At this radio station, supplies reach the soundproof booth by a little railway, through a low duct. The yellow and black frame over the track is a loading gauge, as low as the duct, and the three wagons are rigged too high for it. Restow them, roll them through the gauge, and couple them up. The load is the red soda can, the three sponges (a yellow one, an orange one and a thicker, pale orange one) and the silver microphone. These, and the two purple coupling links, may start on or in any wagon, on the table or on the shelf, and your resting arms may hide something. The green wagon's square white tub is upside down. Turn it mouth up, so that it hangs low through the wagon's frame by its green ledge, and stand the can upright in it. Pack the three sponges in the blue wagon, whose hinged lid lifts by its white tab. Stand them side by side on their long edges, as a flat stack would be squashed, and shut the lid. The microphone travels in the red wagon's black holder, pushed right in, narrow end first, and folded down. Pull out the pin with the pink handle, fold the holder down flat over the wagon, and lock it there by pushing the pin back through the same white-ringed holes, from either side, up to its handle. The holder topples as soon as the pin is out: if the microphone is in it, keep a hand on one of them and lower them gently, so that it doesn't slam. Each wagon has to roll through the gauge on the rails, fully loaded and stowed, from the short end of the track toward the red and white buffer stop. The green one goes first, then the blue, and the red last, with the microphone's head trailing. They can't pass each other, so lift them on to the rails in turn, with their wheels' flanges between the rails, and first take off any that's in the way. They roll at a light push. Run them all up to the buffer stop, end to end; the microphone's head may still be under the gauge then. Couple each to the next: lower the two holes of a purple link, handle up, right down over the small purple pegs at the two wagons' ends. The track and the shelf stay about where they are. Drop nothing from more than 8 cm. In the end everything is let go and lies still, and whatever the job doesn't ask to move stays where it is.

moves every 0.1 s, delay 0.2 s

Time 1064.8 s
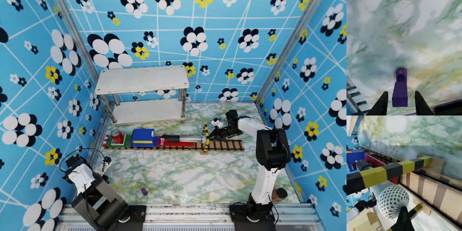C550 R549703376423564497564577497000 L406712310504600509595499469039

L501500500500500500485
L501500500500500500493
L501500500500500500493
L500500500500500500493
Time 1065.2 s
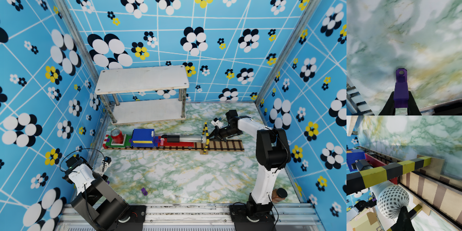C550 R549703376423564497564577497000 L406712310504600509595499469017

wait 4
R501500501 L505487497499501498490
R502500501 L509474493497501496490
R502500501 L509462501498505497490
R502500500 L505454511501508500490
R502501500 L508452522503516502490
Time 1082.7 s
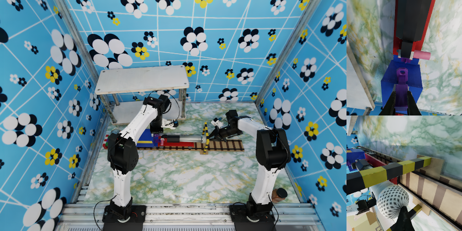C550 R549703376423564497564576498000 L472685374486599509512511401017

L504501502
L503502502
L503501502
L502499501
L501498501
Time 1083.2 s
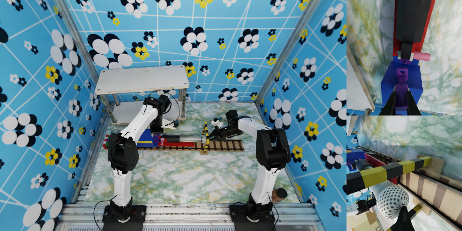C550 R549703376423564497564576498000 L472686375486599508512510401017

L501498501
L500498501
L500498501
L500498501
L500498501
L500498501
L500498501
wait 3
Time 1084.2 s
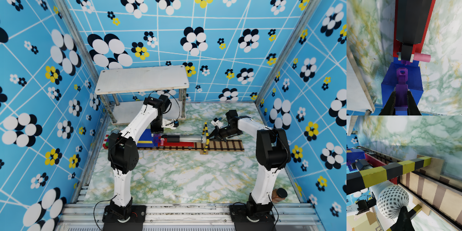C550 R549703376423564497564576498000 L472686375487599508512510401017

hold
L499501501500502501490
L499503501501505502490
L499503501501504502490
L498503500501503502490
L498510499498502502490
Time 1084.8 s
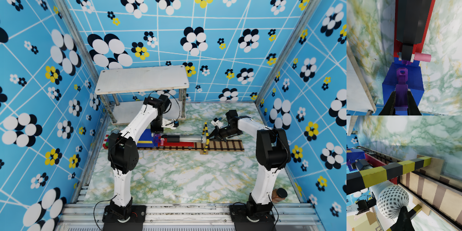C550 R549703376423564497564576498000 L473686375487599510509511401017

L498518497495501503490
L498523497494501504490
L498527497493500505490
L499526496493500504490
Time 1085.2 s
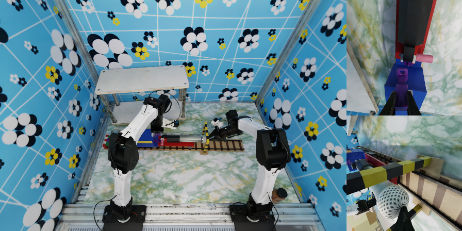C550 R549703376423564497564576498000 L473688376487599508508510401017

L499523496493500504490
L499517495495500503490
L499511495497500503490
L499506496
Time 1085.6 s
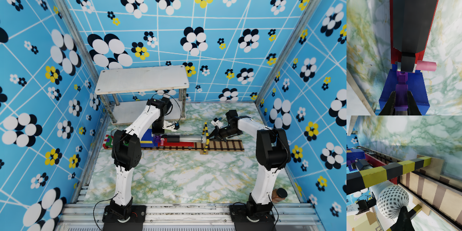C550 R549703376423564497564576498000 L473694376484599503508504400017

L499505495
L498505495
L498505495
L498505495
L498503496
L498502498
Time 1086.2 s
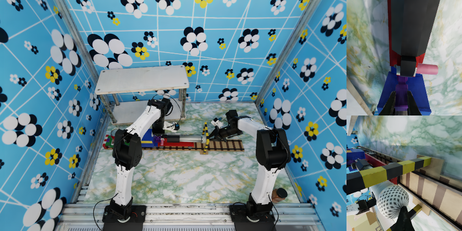C550 R549703376423564497564576498000 L473695376484599502508504400017

hold
hold
hold
hold
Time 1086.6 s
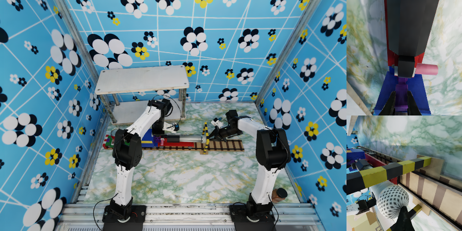C550 R549703376423564497564576498000 L472695376483599502507503400017

L500502499
L500503499499500500490
L501505500498500500490
L501505501
L501507501498500501490
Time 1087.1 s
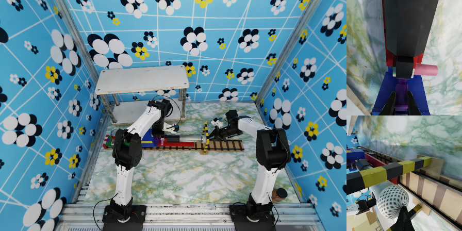C550 R549703376423564497564576498000 L472696375483598501508503400017

L501509500497500501490
L501512500496500501490
L500514501496500501490
L499509501
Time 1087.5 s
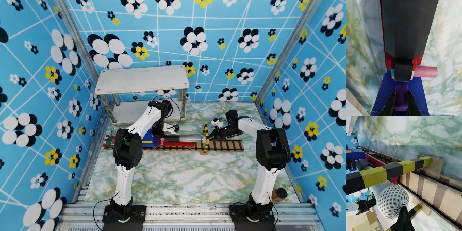C550 R549703376423564497564576498000 L472698375482598499508501400017

L499503501
hold
hold
hold
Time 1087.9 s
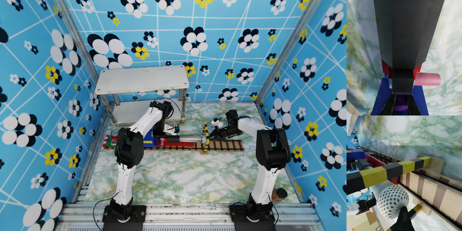C550 R549703376423564497564576498000 L473700375482598498508499400017

hold
R511496496499499500500 L500501501499500500514
R522492491498497500500 L500501501499500500514
R530488497500499500500 L500501499499500501511
R531485504502500501500 L500499498
R519488505 L501481498503500499500
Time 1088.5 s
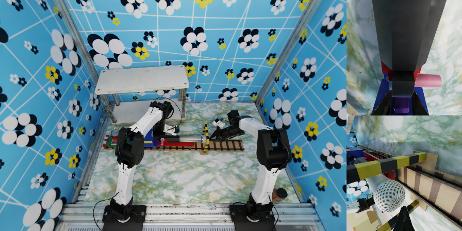C550 R554702375424565496565576496000 L473701375481598496508498400030

R507492502 L502465499507500497500
R500496499 L503452501511500495500
R498498499 L505441503515500493500
R498498500 L505449503513500494500
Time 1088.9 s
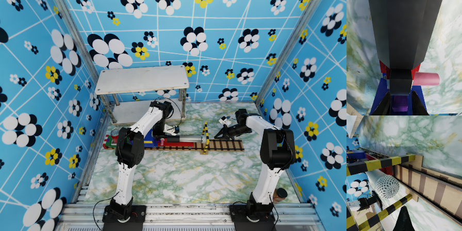C550 R560700376424565498565576497000 L472698375481598497508499400030

R498498501 L504465501509500496500
R498498501 L503481499505500498500
R498499501 L502489498503500499500
L502490499503500499500
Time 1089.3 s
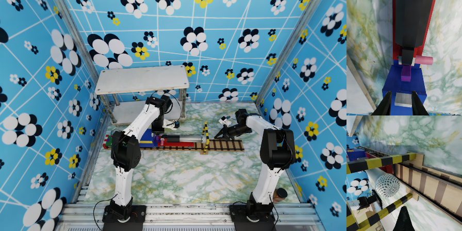C550 R560699376424564498564576498000 L473688376485599506507507401030

L502489499503499498500
L501490500503499498500
L501490500503500498500
L501492500
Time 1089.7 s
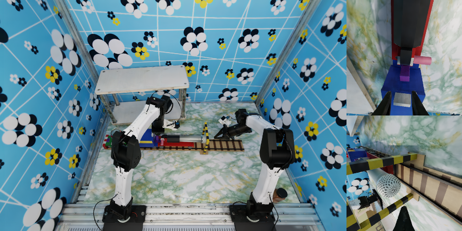C550 R560699377423564498564577498000 L473688375485599506508507401030

L501496500
hold
L501503500
L501503500
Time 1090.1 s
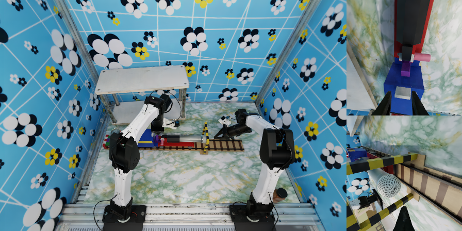C550 R560699376423564497564577498000 L473685375486599509508510401030

L500503500
L500503500
L500503500
L500503500
L500502500
L499502500
L499502500
L500502500
L500502500
L500502500
L500502500
L500502500
L500502500
L500502500
L500502500
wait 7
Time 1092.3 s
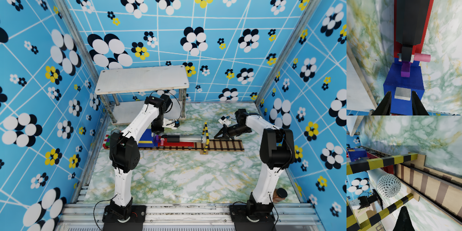C550 R560699376423564497564577498000 L473685375486599508508509401030

done
